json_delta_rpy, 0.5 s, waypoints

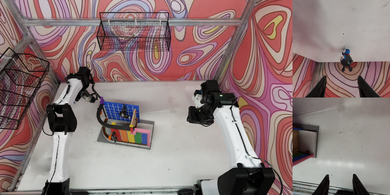R 281 -277 220, 29 18 -94, -2 -98 -19, 35. L 555 385 79, 22 58 -78, -96 27 -6, 50. Camera -120 -59 872, 64 -1 -77, -1 -100 0

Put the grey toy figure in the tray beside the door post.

{"right": {"position": {"x": -0.3, "y": 0.0, "z": -0.3}, "rotation": {"roll": 0.0, "pitch": 0.2, "yaw": 0.0}, "grip": 0.42}, "left": {"position": {"x": -7.6, "y": -1.4, "z": 5.7}, "rotation": {"roll": 0.1, "pitch": 1.5, "yaw": -0.1}}}
